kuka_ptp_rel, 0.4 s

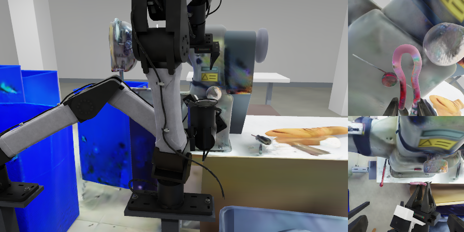R joints -13 76 100 -84 -5 -12, 276 -273 317, 48 -1 -88, 1 -100 2, 92. L joints -76 153 113 43 -71 -35, 302 -327 139, 99 -11 3, -10 -79 61, 21. Camera -513 -294 391, 95 10 -29, 11 -99 0

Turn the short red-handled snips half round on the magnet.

L: PTP_REL {A1 0.03, A2 -2.49, A3 2.10, A4 -17.99, A5 -1.36, A6 22.84}
L: GRIP(10.3)
